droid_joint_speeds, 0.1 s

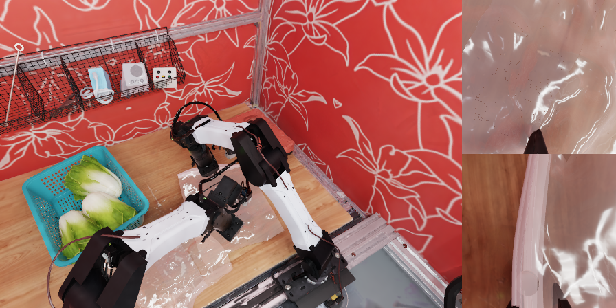R joints 19 135 110 -68 16 113, 432 -200 25, 5 -26 -96, -100 6 -7, 26. L joints -64 130 97 -34 3 6, 221 -167 18, 14 -37 -92, -94 -34 0, 0. Camera -88 2 742, 59 -32 -75, -47 -88 1

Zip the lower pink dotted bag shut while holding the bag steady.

[-0.01, 0.00, 0.01, -0.02, -0.02, -0.03, 0.73, 0.00, 0.00, 0.00, 0.00, 0.01, 0.00, 1.00]
